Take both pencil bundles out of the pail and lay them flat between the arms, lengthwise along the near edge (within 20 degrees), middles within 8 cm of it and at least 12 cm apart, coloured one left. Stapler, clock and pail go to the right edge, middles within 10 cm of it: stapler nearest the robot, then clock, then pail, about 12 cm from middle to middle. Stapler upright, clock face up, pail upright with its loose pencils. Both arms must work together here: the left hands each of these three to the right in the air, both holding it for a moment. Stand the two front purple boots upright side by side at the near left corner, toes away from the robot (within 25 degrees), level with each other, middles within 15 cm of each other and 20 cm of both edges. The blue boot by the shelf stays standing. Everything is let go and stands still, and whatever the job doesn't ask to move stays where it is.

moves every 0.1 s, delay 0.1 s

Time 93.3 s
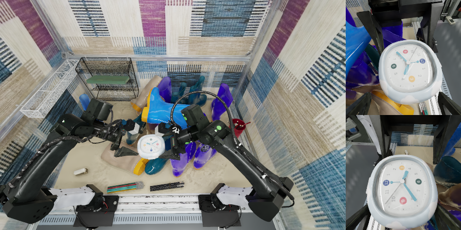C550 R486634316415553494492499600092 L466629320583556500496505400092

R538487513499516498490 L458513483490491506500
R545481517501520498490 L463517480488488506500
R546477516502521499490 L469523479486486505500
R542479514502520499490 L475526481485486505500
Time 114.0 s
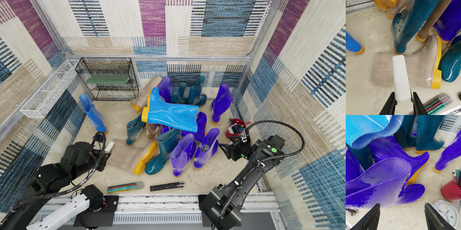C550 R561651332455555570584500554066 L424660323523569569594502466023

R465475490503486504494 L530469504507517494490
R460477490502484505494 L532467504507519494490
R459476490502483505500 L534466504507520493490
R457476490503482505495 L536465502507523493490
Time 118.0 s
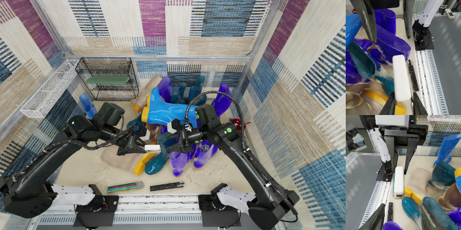C550 R493629317408539493492500600051 L474633314576564494495498400023

L501500502
L500502501
L499503500
L499503500
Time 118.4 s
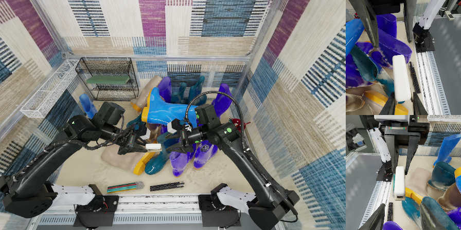C550 R493629317408539493492500600051 L475632315578563495494499400023

L498503500
L498503500
L498503500
L499503500
L499502500
hold
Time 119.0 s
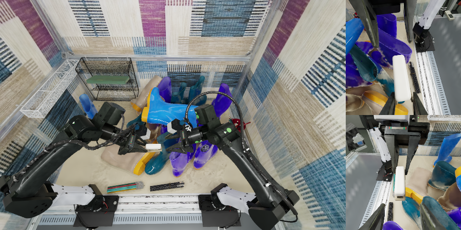C550 R493630317408540493492500600051 L475633315577563495494499400023

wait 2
R493504497500499500500
R488507495499498500500
R487507496499498500500
R488503500
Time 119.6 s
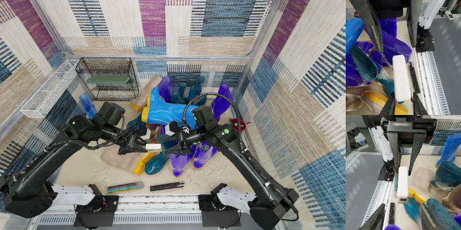C550 R491632315409540490490501599051 L475633315577563495494499400023

R488501502501500501500
R488502501
R490502502
R490502503
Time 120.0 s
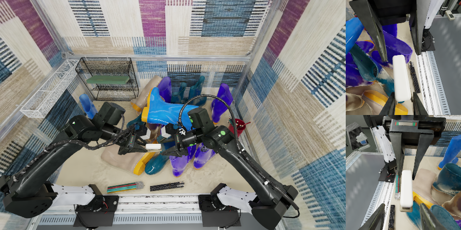C550 R488633314409540489488501599051 L475633315577563495495499400023

R490501504
R489501503
R490501504
R493502505
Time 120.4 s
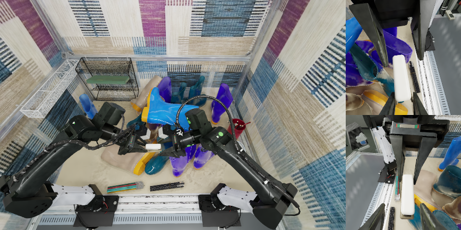C550 R485632313409539489488500599051 L475633315577564495495499400023

R495502506
R497502505
R497502504
R497502504499500499493
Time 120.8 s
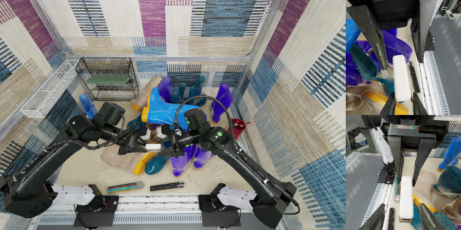C550 R485632314409539489489500599051 L475633315577564495495498400023

R497502504499500499493
R498502503500500499486
R499499501500500500486
R500497500501500501486
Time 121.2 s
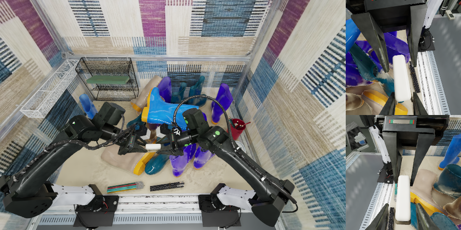C550 R484634315409540489489502599037 L475633315577564495495498400023

R500496500501500501486
R500496500501500501486
R500497500501500501486
R501497499501499501489
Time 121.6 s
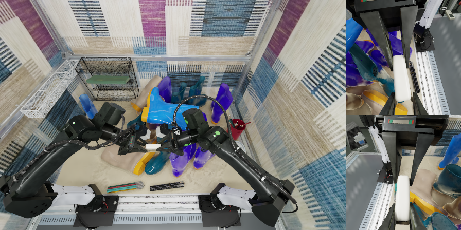C550 R484634315409540489489501599019 L475633315577564495495498400023

R501497499501499501489
R500497499501499501493
R500497499500499501493
R500497499500499501493
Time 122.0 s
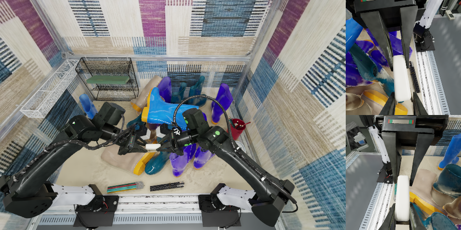C550 R484634315409540489489502599018 L475633315577564495495498400023

R500497499
R500497499
R500497499
R500497499
R500498499
R500498498
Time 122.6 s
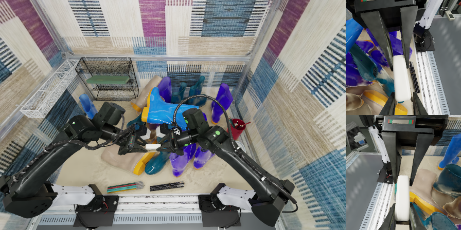C550 R484634315409541489489502599018 L475633315577563495495498400023

R500498498
R500498498
R500498498
R500498498
R500498498
R500498498
R499498498
R499498498
R500498498
R500498499
R500498499
R500499498
R500499498
R500499498
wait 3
L499501500500501501528
L499501500500501501528
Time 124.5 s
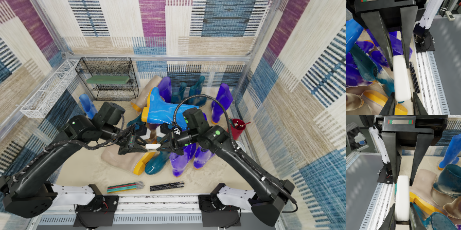C550 R484633315409540488488502599018 L475633315577563495495499400027

L500501500500500501519
R501506507500506496490
R501508509500507495490 L502499501
R501509510500507495490 L502498501
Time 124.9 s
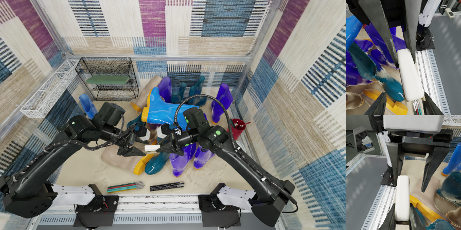C550 R484631313408536484483500598018 L474634314576565495494499400049

R501508509500506495490 L502498501
R501507507499505496490 L502498501
R501506505499504497490 L502499501
R500505503499503498490
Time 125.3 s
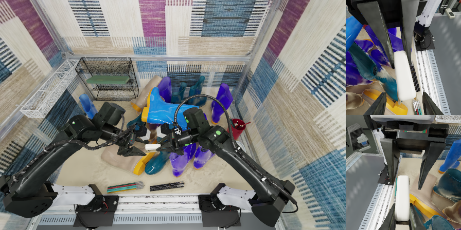C550 R484632314408538488487500599018 L474633315576565495494499400049

R515503505499507497490
R529501507499512495490
R535500506499514495490
R540500507499516496490
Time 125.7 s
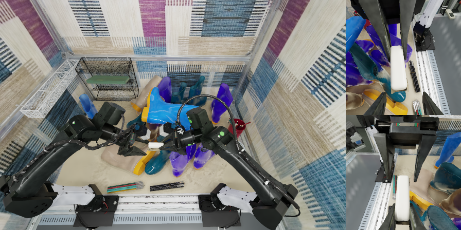C550 R489632316409541496495500600018 L474633315577564495495499400049

R541501507499516496490
R537503508498515496490
R538504507498516496490
R539503506498516497490
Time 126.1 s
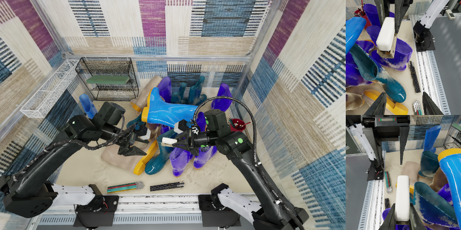C550 R502631319411544514515500599018 L475633315577564495495499400049

R534501505499514498490
R535500502500514499490 L505500498501493498500
R536499502500514500490 L511500496502485496500
R527500500499511500490 L510500497503485496500
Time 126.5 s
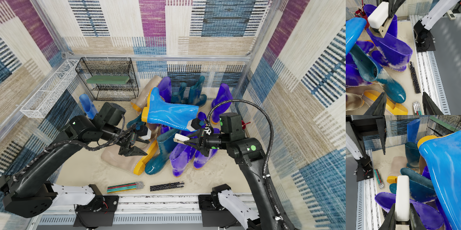C550 R515631322418546533537500593018 L476634314577564496496499400049

R526498498500511501490 L510496501504479494507
R527498497500511502490 L513495507505473493507
R536498502500517502490 L516500506505470492507
R535499503500517502490 L516499508505467491500
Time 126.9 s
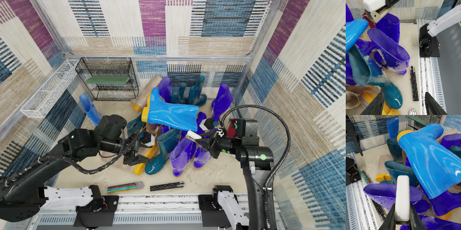C550 R527630324428547551557498582018 L480635309579561509510502400056

R532500501500516503490 L514497514506464489506
R532501503501516503490 L513496515506462487500
R533502505501515504490 L511496516506462487505
R533504508501514504490 L508496516506463486500
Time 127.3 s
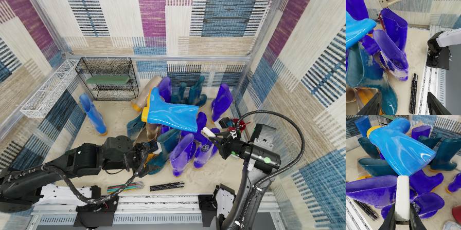C550 R542630326446548570578497562018 L487638305577556530533505406063

R523502507501508504490 L504493518506469488500
R522505506502507504490 L503497517505471489500
R526507506503509504490 L503500514505472490500
R529509507503510504490 L503502509505475491500
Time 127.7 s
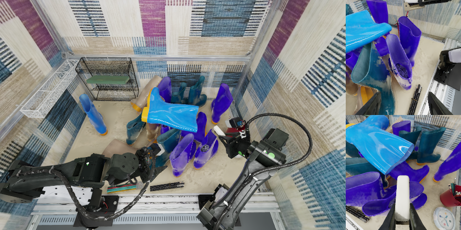C550 R553632328459548577588497548018 L490637305572547550555504417065

R529517506503509505490 L503504508505475491500
R529522505503509505490 L501503509506475491500
R531526504503510504490 L501503508506475490500
R521517504504506503490 L497502508505480492500
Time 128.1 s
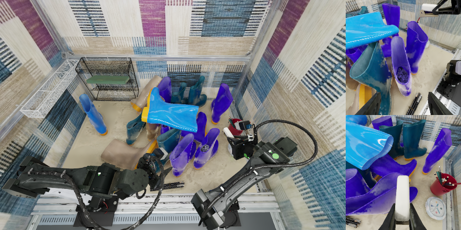C550 R564638329472549582594499533018 L494639304565541564569503428065

R520519503505505502490 L494500510504485495500
R521523502505505501490 L491498511503490497500
R526531501505507502490 L492498509503493498500
R518522502505505501490 L494499507503494499500
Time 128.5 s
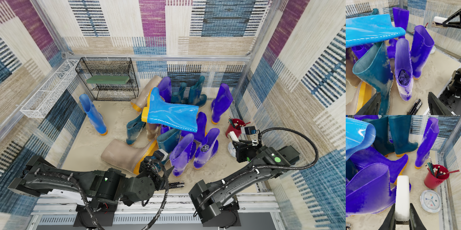C550 R572647329480549585597501523018 L494640305560537571577500436065

R518521501506505500490 L494500507502495500500
R520524500506505500490 L495501505502496500500
R525532498505508502490 L496502503
R517522499505505501490 L498502502
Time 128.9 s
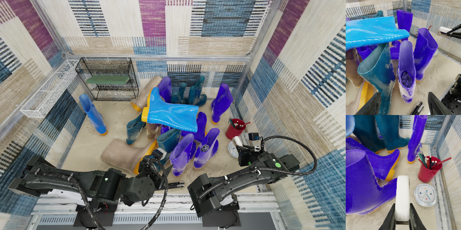C550 R580656328487549586599501514018 L493639306557535574579500439065

R517522499506504499490
R520525498506505499490
R523533496505507501490
R517524498505505501490
